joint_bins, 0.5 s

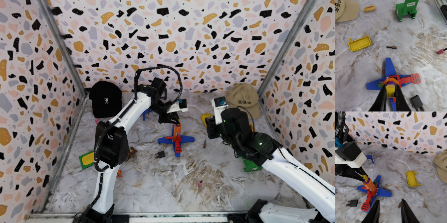R joints 40 67 66 -32 20 12, 310 -124 296, 85 23 -48, 27 -96 1, 29. L joints -25 126 122 -69 42 64, 389 0 185, -8 -71 -70, -99 10 0, 12. Camera -139 70 867, 65 -3 -76, -2 -100 3

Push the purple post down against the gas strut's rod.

128 128 128 128 128 128 82 128 129 124 130 127 128 0
